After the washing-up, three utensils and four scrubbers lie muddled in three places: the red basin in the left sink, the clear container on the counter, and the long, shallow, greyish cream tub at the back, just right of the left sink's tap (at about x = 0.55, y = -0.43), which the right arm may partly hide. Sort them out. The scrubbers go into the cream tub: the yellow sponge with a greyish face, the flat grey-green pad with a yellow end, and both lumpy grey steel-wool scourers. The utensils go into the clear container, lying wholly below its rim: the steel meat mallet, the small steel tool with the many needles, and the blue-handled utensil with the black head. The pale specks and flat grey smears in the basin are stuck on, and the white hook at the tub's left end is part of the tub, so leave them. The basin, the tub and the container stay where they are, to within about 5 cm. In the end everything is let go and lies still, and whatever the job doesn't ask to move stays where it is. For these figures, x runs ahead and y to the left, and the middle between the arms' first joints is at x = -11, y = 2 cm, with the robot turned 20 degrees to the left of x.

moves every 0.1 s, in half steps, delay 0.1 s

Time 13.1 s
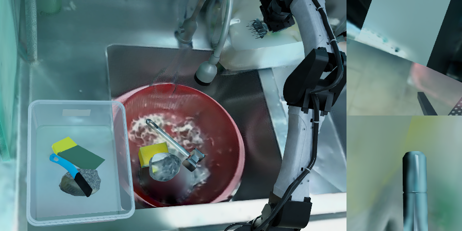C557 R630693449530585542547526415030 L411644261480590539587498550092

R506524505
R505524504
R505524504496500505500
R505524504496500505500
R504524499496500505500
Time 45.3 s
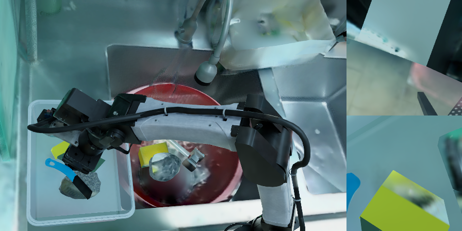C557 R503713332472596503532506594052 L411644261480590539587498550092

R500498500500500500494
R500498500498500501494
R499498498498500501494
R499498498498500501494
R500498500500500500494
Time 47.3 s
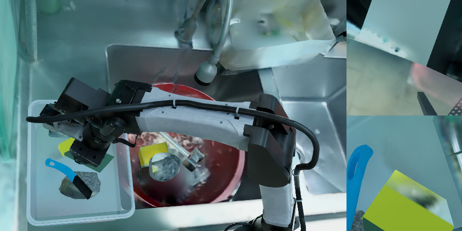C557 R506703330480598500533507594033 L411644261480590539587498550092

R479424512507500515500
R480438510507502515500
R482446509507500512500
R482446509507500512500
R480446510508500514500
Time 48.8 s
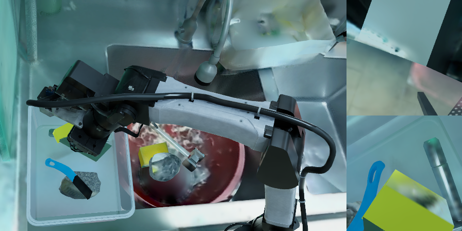C557 R503691332473596503533506594033 L411644261480590539587498550092

R500506500
R500506500
R500506500
R500506500
R500506500
R500506500
R500506500
R500506500
R502504499
R502504499
R514476502
R525448503499504498500
R557424509502510499500
R578404516504516505500
R593406522505520506500
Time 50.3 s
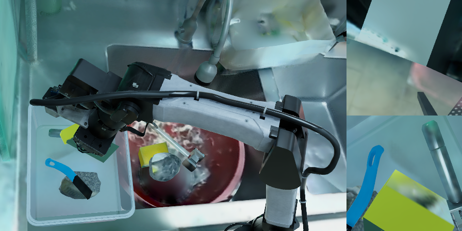C557 R508687331476597503535506593033 L411644261480590539587498550092

R603432522504522502500
R603466516502520496500
R577492508501514492500
R577492508501514492500
R587490508501516494500
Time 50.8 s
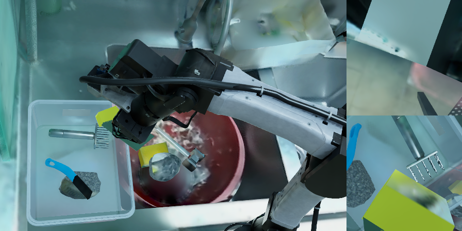C557 R522674335473596508545505589033 L411644261480590539587498550092

R604484511501518494500
R579484510502514499500
R577488508502514499500
R586498507501516494500
R601498510501518494500
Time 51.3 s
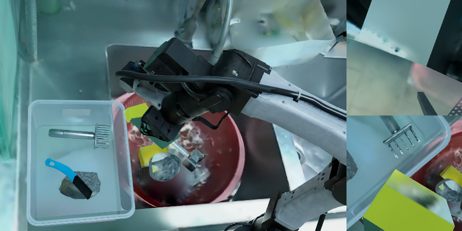C557 R536670337474596512553504585033 L411644261480590539587498550092

R579496507502514496500
R579498507500512497500
R586504507499514496500
R603506509499516496500
R577504501500510497500
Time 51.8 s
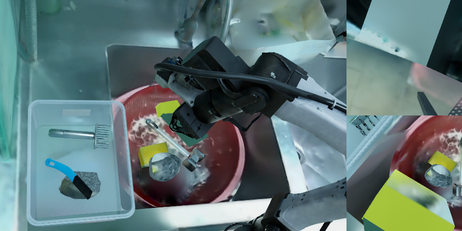C557 R551668340476596516563503578033 L411644261480590539587498550092

R574506504500508497500
R582512508499508496500
R598514513498512494500
R572510502498506497500
R566514504498506497500
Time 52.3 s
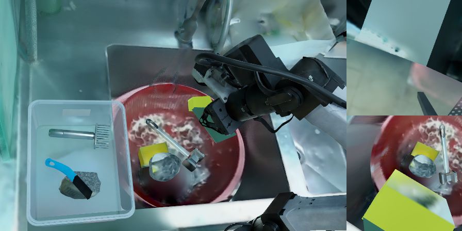C557 R567667345477595522571501570033 L411644261480590539587498550092

R571520511496508498500
R585522518496510498500
R560516506
R553518510494502499500
R556522520493504501500
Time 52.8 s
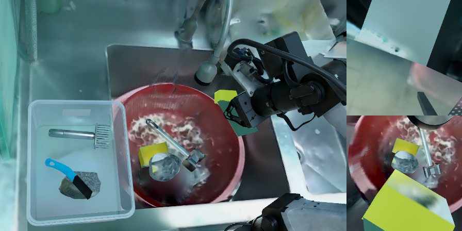C557 R580667351480594526578499562033 L411644261480590539587498550092

R567526531493510501500
R545526519493504501500
R535532526493502501500
R537534537491504502500
R546538550491510502500
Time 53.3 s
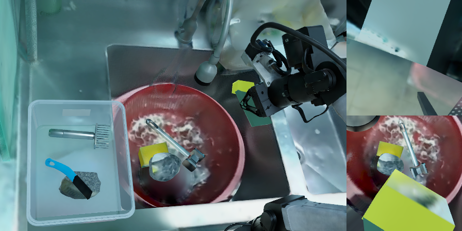C557 R591668359482594529584499554033 L411644261480590539587498550092

R530528530491504502500
R523520536495504504500
R520514553498506504500
R528516572498512504500
R519510551498508504500
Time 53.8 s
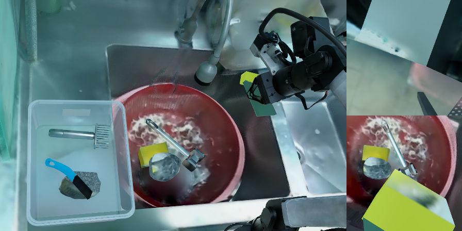C557 R599673370486595527589500546033 L411644261480590539587498550092

R516508551499508506500
R515504562501508504500
R518508579501512504500
R514510555498510504500
R513508556498510504500
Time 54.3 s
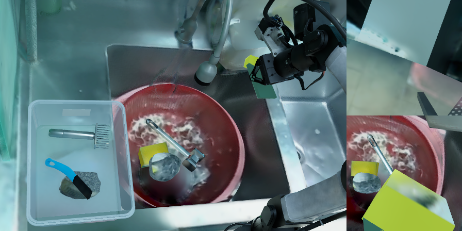C557 R603676384487595528592501540033 L411644261480590539587498550092

R513502566500512503500
R515506582500516503500
R513510556498514501500
R516510556498514501500
R516504566498516501500
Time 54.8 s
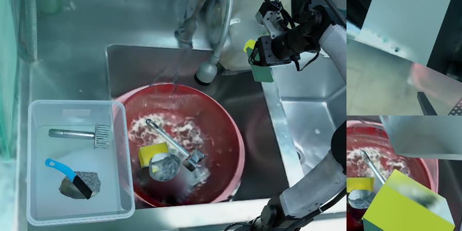C557 R604677397488595529594502533032 L411644261480590539587498550092

R518506582498518501500
R518512552496514501500
R518514552496516498500
R518508562496516498500
R517510581499520498500
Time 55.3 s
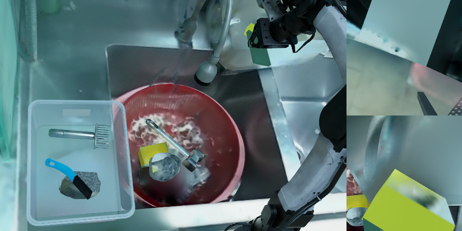C557 R605677412490595531597502526032 L411644261480590539587498550092

R516516553497516500500
R518518552497518500500
R519514561497520500500
R521516580499522498500
R525546559499524498500
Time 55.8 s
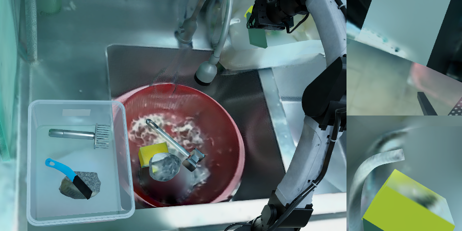C557 R606678427494594533599501517032 L411644261480590539587498550092

R528562539502522499500
R525554516499518498500
R522560496492512499500
R518562491490508497500
R516564485489506499500
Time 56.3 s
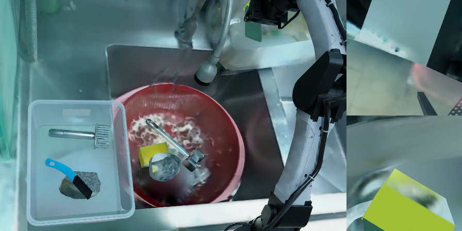C557 R608684436497592538600500507032 L411644261480590539587498550092

R516556485490506500500
R515546486492504499500
R515540486492504499500
R513536487492504499500
R513538487492504499500
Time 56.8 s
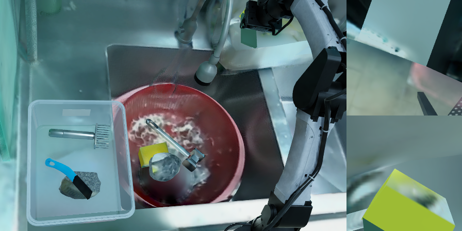C557 R608691436498593537600500506032 L411644261480590539587498550092

R514540489492504499500
R515540486492504499500
R513536485492504499500
R514532482492504499500
R513526485492502499500
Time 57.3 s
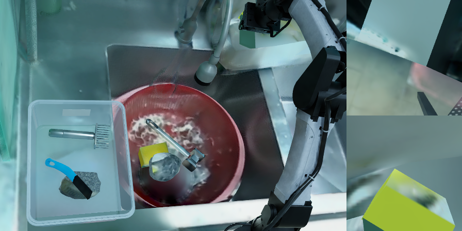C557 R608693436498593537600500506032 L411644261480590539587498550092

R513522485492502499500
R513520487493502501500
R510520487494502499500
R507514489
R502504496
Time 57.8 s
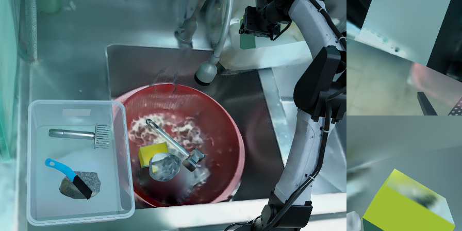C557 R610696434499594534600500505032 L411644261480590539587498550092

R500494503
R500494503
R500494503
R500494503
R500494500
R500494500
R500496500
R500496500
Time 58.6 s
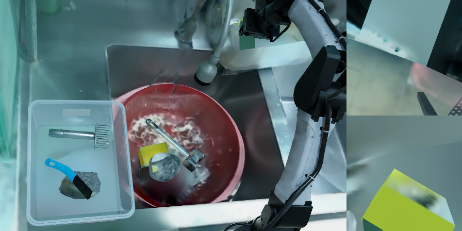C557 R610697434499594534600500505032 L411644261480590539587498550092

R500496500
R500496500
R500496500
R500496500
R500496500
R500496500
R500496500
R500496500
R500496500500500500514
R500496500500500500514
R500496500500500500508
R500496500
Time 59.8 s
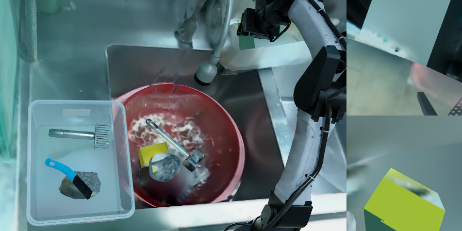C557 R610697434499594534600500505045 L411644261480590539587498550092

R500496500
R500496500
R499464498503500500500
R498432497507500499500
R492394493518494501500
